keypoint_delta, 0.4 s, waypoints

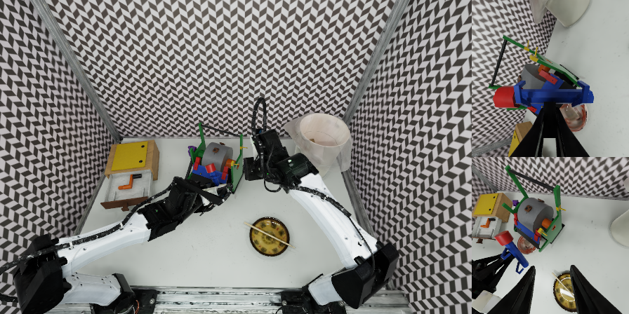R 48 601 448, -28 75 60, 95 16 25, 50. L -100 687 426, 39 48 78, 31 74 -60, 16. Camera 887, -1 78 63, 100 1 0

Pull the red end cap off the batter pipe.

R492503496492501492499505497 L503523475504464521525480495
